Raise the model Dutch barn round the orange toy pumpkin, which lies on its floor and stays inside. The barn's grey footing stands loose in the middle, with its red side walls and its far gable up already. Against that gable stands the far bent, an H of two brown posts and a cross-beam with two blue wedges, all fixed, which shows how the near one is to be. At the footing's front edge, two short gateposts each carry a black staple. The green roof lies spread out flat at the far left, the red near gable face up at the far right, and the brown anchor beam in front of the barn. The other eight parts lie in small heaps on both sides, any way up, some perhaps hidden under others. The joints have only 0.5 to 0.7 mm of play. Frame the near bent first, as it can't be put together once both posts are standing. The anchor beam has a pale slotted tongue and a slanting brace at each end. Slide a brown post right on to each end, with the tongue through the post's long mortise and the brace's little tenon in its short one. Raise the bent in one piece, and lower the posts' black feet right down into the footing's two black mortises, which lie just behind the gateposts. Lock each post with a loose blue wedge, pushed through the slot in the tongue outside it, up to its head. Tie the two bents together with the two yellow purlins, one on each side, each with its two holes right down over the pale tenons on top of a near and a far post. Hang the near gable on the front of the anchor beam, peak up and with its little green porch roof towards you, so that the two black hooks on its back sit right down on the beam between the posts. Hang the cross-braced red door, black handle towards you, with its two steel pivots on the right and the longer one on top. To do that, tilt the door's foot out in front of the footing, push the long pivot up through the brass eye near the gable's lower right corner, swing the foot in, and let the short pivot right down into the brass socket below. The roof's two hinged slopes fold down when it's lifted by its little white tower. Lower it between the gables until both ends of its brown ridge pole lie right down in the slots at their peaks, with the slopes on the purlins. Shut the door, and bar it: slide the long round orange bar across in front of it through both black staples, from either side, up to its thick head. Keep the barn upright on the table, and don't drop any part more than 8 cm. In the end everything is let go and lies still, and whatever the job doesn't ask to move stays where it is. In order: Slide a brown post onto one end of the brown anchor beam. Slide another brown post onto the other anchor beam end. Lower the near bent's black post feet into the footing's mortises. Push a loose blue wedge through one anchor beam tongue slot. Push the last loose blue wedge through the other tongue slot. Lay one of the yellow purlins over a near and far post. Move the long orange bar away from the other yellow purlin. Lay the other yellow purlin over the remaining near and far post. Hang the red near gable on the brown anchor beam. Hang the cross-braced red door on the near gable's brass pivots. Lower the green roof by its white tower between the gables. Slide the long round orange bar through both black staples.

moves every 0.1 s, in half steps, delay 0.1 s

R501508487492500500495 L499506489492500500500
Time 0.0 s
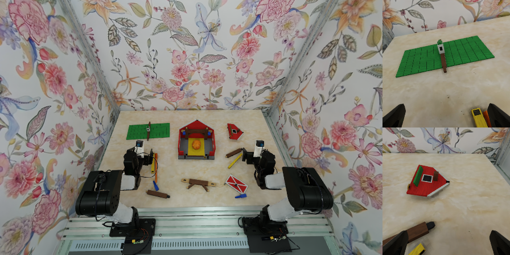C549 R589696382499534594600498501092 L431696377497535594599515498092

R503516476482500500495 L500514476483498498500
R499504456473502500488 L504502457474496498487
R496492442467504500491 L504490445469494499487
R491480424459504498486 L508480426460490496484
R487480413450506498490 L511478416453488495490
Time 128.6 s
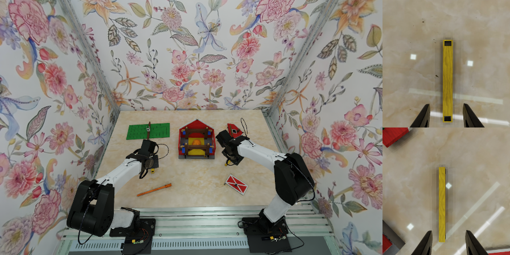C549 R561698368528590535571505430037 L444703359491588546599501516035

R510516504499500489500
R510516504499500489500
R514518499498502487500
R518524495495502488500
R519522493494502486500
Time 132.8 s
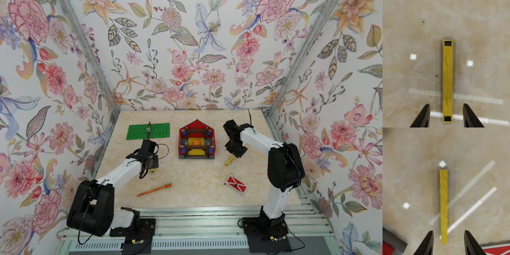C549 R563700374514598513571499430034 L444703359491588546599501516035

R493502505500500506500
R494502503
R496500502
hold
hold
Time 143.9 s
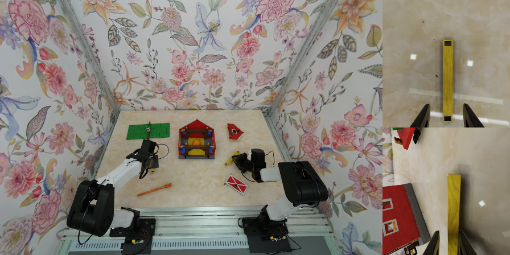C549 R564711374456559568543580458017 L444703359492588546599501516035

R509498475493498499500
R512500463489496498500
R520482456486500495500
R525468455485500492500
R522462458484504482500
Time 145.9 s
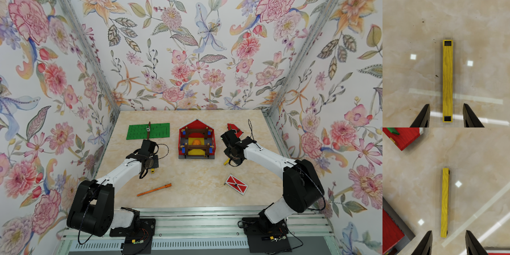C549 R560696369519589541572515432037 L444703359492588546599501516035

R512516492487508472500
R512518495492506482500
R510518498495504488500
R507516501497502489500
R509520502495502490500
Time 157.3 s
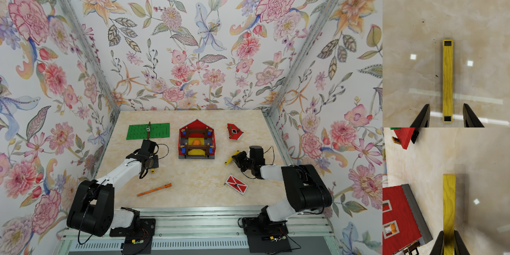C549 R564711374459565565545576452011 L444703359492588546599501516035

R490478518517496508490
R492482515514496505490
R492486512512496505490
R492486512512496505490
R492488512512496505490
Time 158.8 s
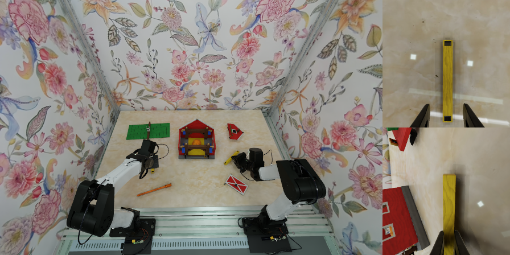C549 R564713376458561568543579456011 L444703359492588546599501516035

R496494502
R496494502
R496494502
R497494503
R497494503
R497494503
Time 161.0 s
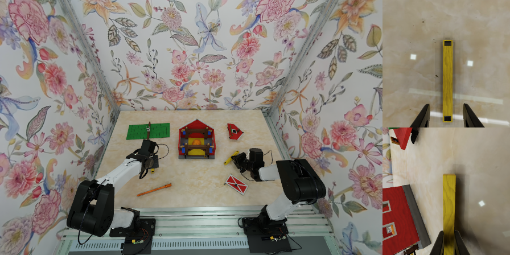C549 R563713376457560568542579457011 L444703359492588546599501516035

hold
R500498503500500500514
hold
R503494500501500499500
R501490499503500500492
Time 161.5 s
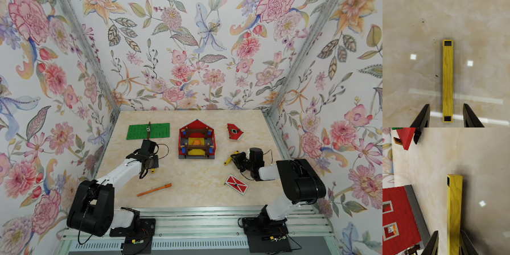C549 R563712376457559568542580457023 L444703359492588546599501516035

R504490493501498499492
R505492486499498499495
R510498471491498498500
R515502457486500498500
R525486455486502495500
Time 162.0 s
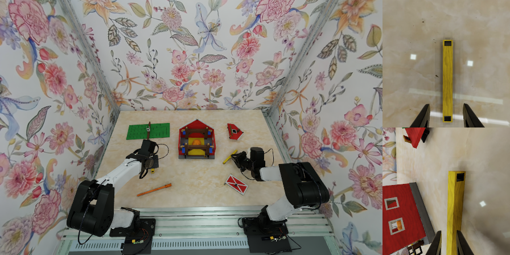C549 R563709375456558568543580459017 L444703359492588546599501516035

R532472453483506492500
R530468455481510483500
R528468460479512473500
R524490473474516460509
R520516478468518452509
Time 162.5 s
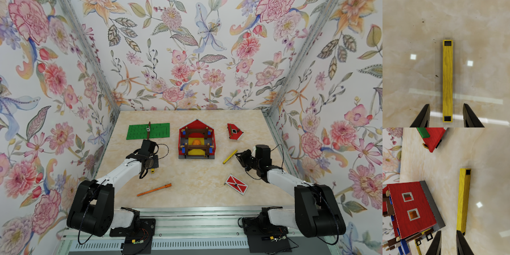C549 R566697371461562568547577456018 L444703359492588546599501516035

R519532479463520448511
R523532478463522445507
R524528479465522447509
R526524477466522448506
R527522476468524446505
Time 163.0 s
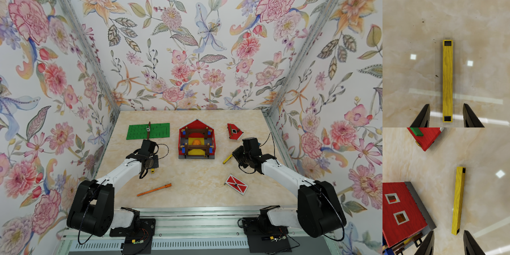C549 R562696371483579559563555445034 L444703359492588546599501516035

R526520475466524445500
R526518475467522444500
R528514474467522444500
R527512476472520445500
R524510479473518446500
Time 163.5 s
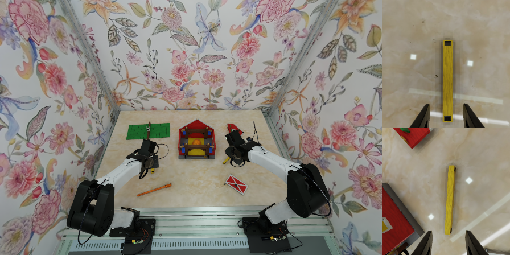C549 R559696370509589545572526435037 L444703359492588546599501516035

R519514485478516453500
R518516492483514463500
R524516489489512471500
R524516492493510478500
R520518496496508483500
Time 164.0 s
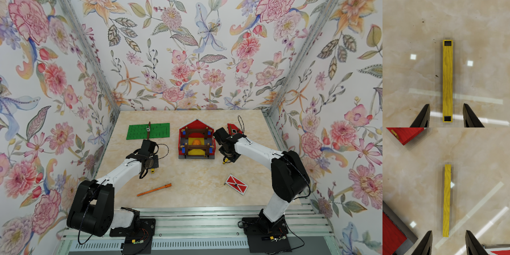C549 R557697371525590536572507431037 L444703359492588546599501516035

R517516499496506486500
R520518499498506487500
R521518500499506489500
R521520500499506489500
R523524499498506487500
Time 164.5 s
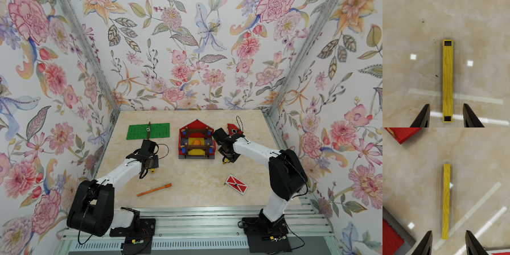C549 R556698372526590536572506431037 L444703359492588546599501516035

R527528494496506486500
R529530491495506485500
R531526490495506485500
R531524487495506485500
R531522487495506485500
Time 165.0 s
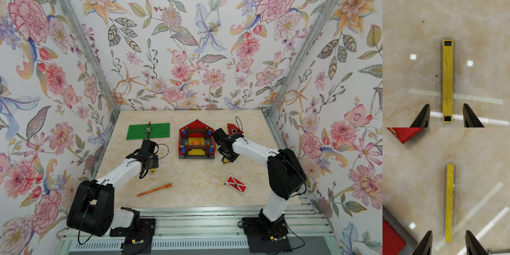C549 R556699373526589536572507431037 L444703359492588546599501516035

R531522487495506485500
R531520487495506485500
R531520487495506485500
R525518487495504488500
R518510492495504490500
R512504495497504494500
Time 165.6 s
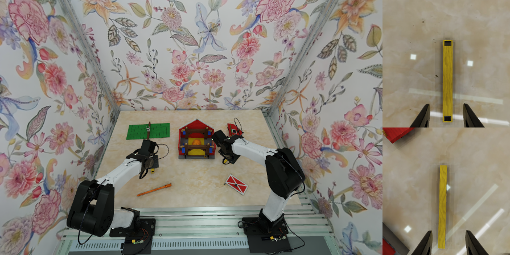C549 R558702372531589535572503430037 L444703359492588546599501516035

R507500498
hold
hold
R499496501
R496496502
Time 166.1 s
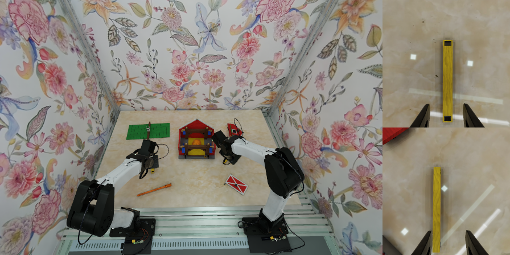C549 R560702371533588533571500429037 L444703359492588546599501516035

R496496504
R496496504
R496496504
R496498502
hold
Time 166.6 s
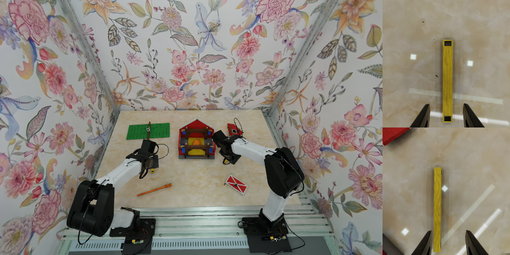C549 R559702371533588534571501429037 L444703359492588546599501516035

hold
R492496500493496507500
R486490498487494515500
R484484499477494522500
R487482496469492526500
R491484498467492527496
R494486497466490526500
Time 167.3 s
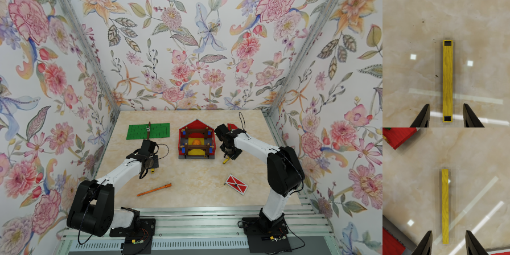C549 R559697375524593528569504428037 L444703359492588546599501516035

R496494499470492524500
R496502502473492521500
R496514499481492515500
R496518499486492509500
R493516496490492508500
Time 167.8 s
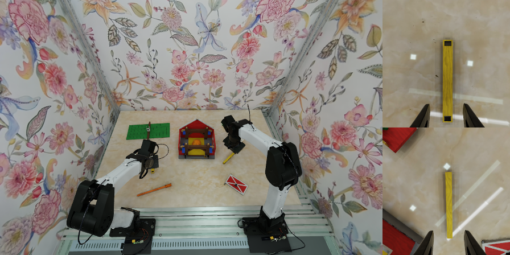C549 R560696378514598516568503427034 L444703359492588546599501516035

R491516498495494506500
R492516500497496506500
R492516500499496504500
R494522497497496503500
R496524496494496503500
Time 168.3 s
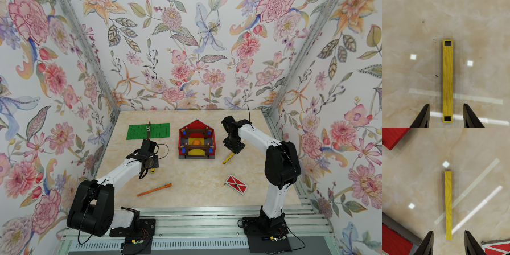C549 R560697378513598515569502427034 L444703359492588546599501516035

R497526492494496503500
R498524490494496503500
R495520490494494503500
R495516493494494503500
R495514493496494504500
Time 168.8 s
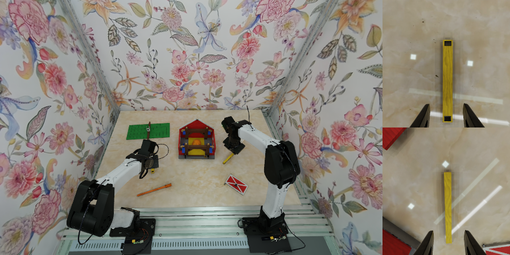C549 R561699378513598514569501427034 L444703359492588546599501516035

R495514493497496503500
R494514492497496503500
R495510493
R496506496
R496502499
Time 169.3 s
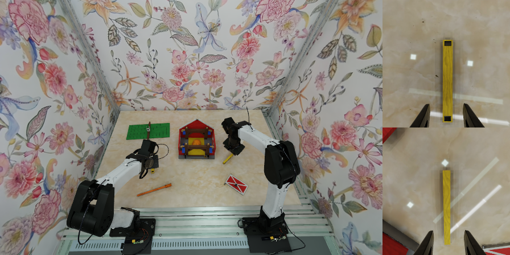C549 R561700378512598513569501428034 L444703359492588546599501516035

hold
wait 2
R499510504
R498520511504500501500
R499530510
R500538508
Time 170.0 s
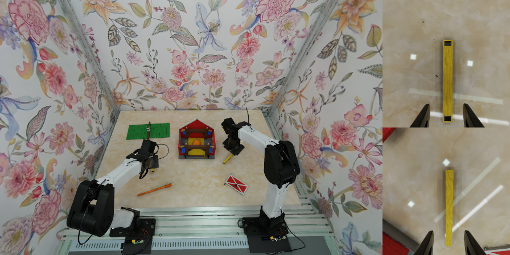C549 R560702378511598514570502429034 L444703359492588546599501516035

R500536508
R500532508500500500500
R502526507
R503522506
R504518504
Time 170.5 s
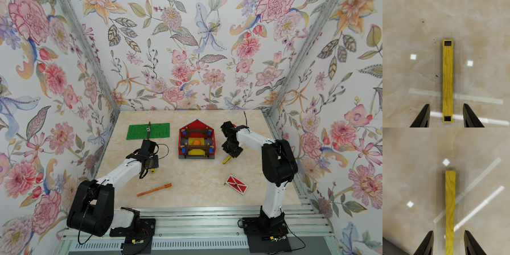C549 R560708378511598513570502429034 L444703359492588546599501516035

R503518506
R503518506
R503518506
R504518501
R506516500499502499500
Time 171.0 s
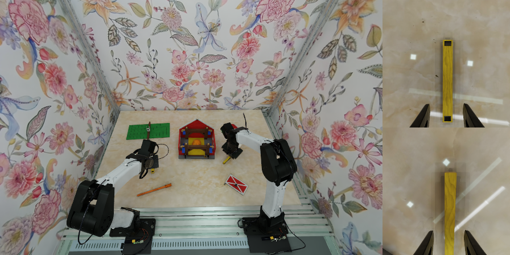C549 R560711378511598514570502429034 L444703359492588546599501516035

R506512500
R504508501
R503506503
R504504501
R504504501
R504504501
R504504501
hold
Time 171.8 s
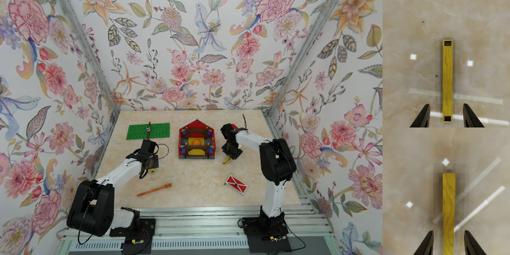C549 R561713378511599513570501429034 L444703359492588546599501516035

hold
hold
hold
R501500501500500500466
R500498500500500500466
R500498500500500500487
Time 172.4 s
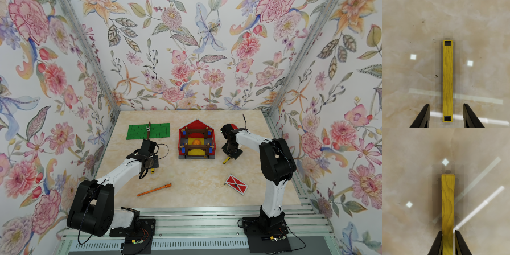C549 R561713378511599513570501429012 L444703359492588546599501516035

R500500500500500500491
R500498500500500500491
R500498500500500500491
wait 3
R500500500
R497480506503500500491
R495462512506500503491
R494452513507500504491
R495444512507500504491
R493448507510500507491
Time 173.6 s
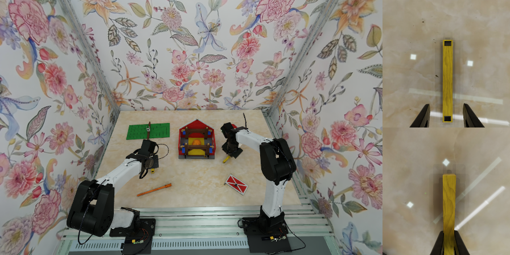C549 R561711379511599513570502429010 L444703359492588546599501516035

R490448508515498513491
R485448516527498521490
R483452522535496529490
R481460524541494535490
R479462529547494540490
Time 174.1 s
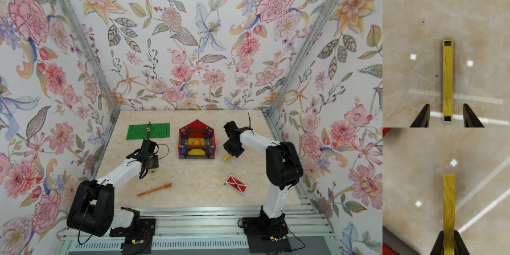C549 R560707379504598522569513429011 L444703359492588546599501516035

R477460531549492541490
R476458532550492543490
R475454534553490543490
R473452532554490541490
R475448534556490542490
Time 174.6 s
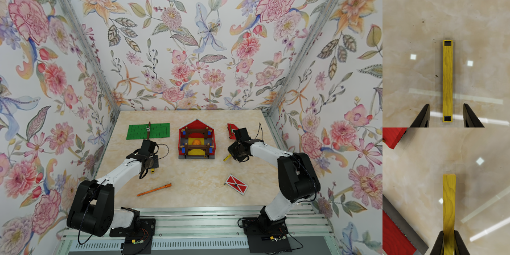C549 R561707378484590541563541434011 L444703359492588546599501516035

R473444535556490542490
R478440534557490541490
R479436532560490541490
R482450526554492538490
R486464522547494534490
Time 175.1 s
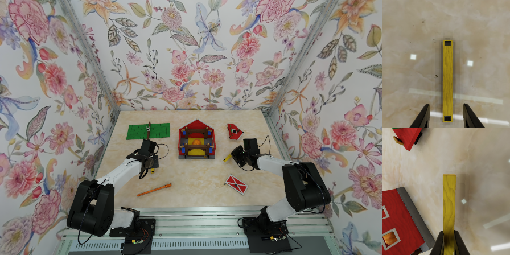C549 R562707378467574558552566446011 L444703359492588546599501516035

R487476518537494528490
R488484516529496521490
R488482516523496516490
R489482515518496510490
R491484513515496508490
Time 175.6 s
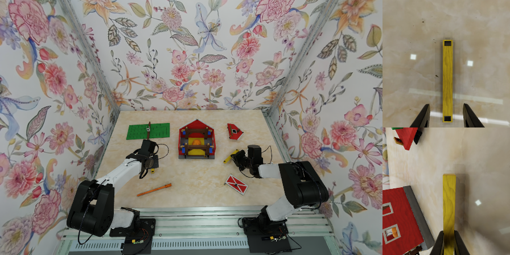C549 R562711377459563566544577453011 L444703359492588546599501516035

R492486509513496506490
R492492506512496505490
R492494506510498504490
R492494509510498504490
R492494509510498504490
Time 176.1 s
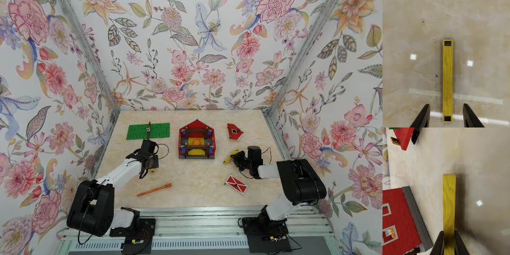C549 R562712377459563566543577454011 L444703359492588546599501516035

R493494507509498505490
R493496505507498504490
R492496503507496504490
R493496502504496504490
R493494499504496504490
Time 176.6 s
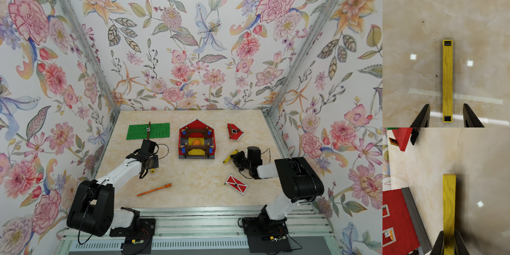C549 R562713378459561567543578455011 L444703359492588546599501516035

R493494499504496504490
R493494499
R493494499
R493494499
R494494500
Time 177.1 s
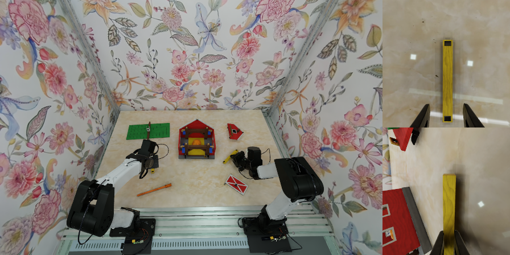C549 R562713378458561568543579456011 L444703359492588546599501516035

R496496502
R497496503
R500496503
R500496503
R500496503
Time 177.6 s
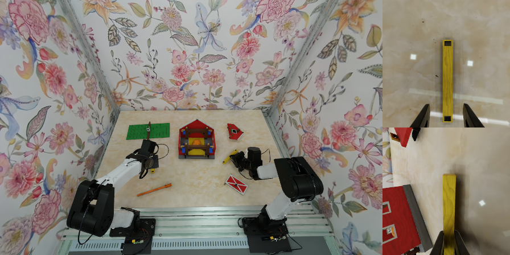C549 R561713377456560567543580457011 L444703359492588546599501516035

R500496503
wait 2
R501498501500502500506
hold
R501498501500502500514
hold
R501492501501500499500
R501486501503500500492
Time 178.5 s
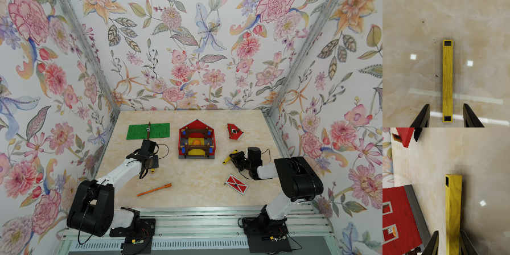C549 R561713378456559568542580457023 L444703359492588546599501516035

R503486494501500499493
R502488489499498499500
R509492473494498497500
R515498460487498496500
R523480456485500492500
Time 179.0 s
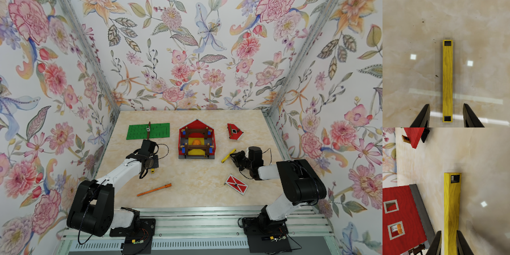C549 R562710377456558568542580458017 L444703359492588546599501516035

R526460459487502491500
R522452463485504481500
R521456468483508471500
R517478478475510459509
R513502480469512451509
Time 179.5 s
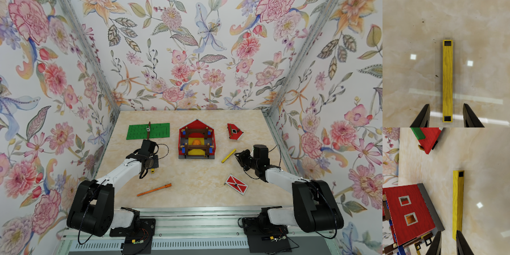C549 R565699372463563568545576454018 L444703359492588546599501516035

R512514481466514448511
R515516481468514446507
R516516479466514445509
R516510479468516446505
R516508479468516446505
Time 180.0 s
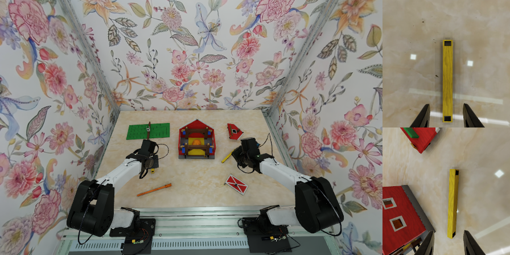C549 R562698372485580559562554443034 L444703359492588546599501516035

R517506478468516446500
R519504476468516446500
R518500474468516446500
R516498477469514448500
R513496480472512448500
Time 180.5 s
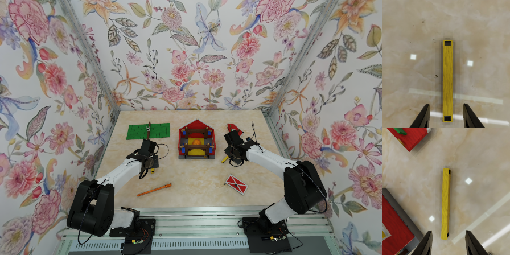C549 R559697372510589545569526433037 L444703359492588546599501516035

R509502487476510454500
R508506491483506463500
R515504489487506472500
R515504492491504481500
R511504497494502486500
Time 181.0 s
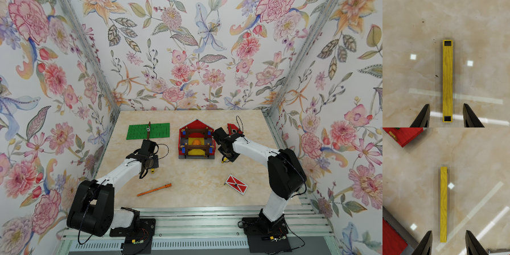C549 R556699373527589536570507429037 L444703359492588546599501516035

R507504498495500488500
R510506498497500489500
R511506499498500490500
R513508501498500490500
R514512499497500489500
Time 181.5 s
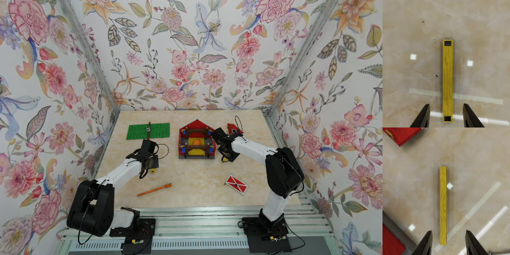C549 R556700374528589535570506429037 L444703359492588546599501516035

R518516495495502488500
R522518490494502486500
R521514489494500486500
R522512488494500486500
R521510489492500488500
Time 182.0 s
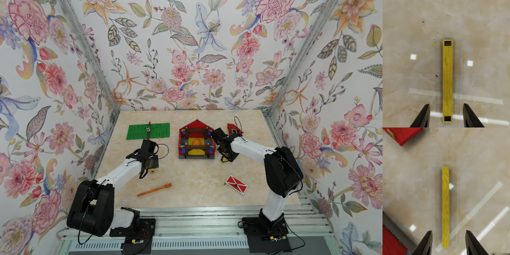C549 R556701374528589536570507429037 L444703359492588546599501516035

R521510489492500488500
R519510488492500488500
R519510488492500488500
R518508489494500489500
R515504489495500490500
R510502492497500494500
R505502494
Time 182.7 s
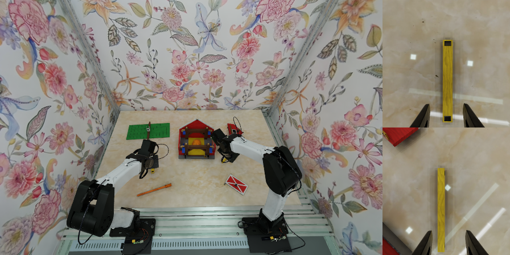C549 R557702374531589534570503429037 L444703359492588546599501516035

R503502497
hold
hold
hold
R496494502493498507500
R493488502486498512500
